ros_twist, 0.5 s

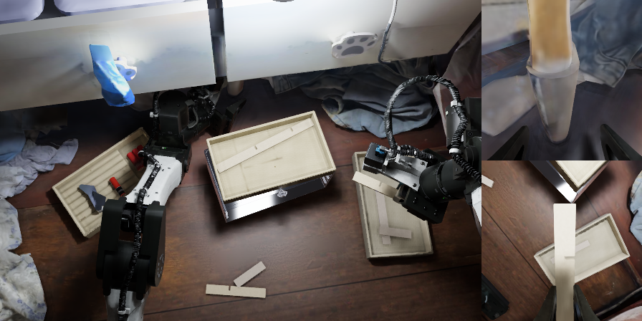R 303 -275 205, 13 21 -97, 83 -56 -1, 17. L 622 -19 34, 60 -75 -28, -77 -64 3, 70. Camera 143 26 967, 32 -5 -95, -14 -99 0

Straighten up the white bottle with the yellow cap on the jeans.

right_twist: {linear: {x: 0.000, y: 0.000, z: 0.000}, angular: {x: 0.00, y: 0.00, z: 0.00}}
right_gripper: {position: 0.011}
left_twist: {linear: {x: -0.054, y: 0.107, z: 0.056}, angular: {x: 0.03, y: 0.03, z: 0.01}}
left_gripper: {position: 0.070}
